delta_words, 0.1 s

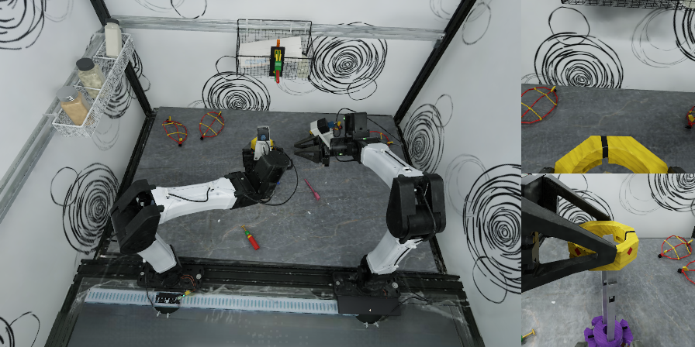R 125 676 537, -98 18 4, 4 1 100, 26. L 12 655 533, -3 22 98, 100 -1 3, 66. Camera 930, 1 84 55, 100 -1 0

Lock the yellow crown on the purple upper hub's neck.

R right 0 open 1 L left 1 down 16 away 6 tipaway 1 ccw 2 close 41
